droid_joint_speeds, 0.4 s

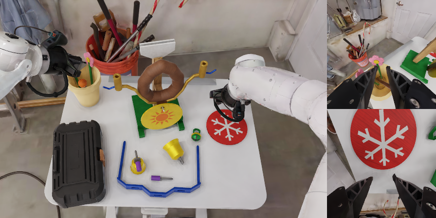R joints 9 -59 -48 -63 -38 -32 19, 591 -257 35, 34 0 -94, 1 100 0, 50. L joints 1 -39 10 -73 -79 29 -20, 625 204 184, 57 -46 -68, -63 -78 1, 27. Camera 7 -15 868, 56 -3 -83, -1 -100 3

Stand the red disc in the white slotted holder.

[-0.09, -0.01, -0.01, 0.01, -0.01, 0.04, -0.02, 0.42, 0.00, 0.00, 0.00, 0.00, 0.00, 0.00, 0.00, 0.67]
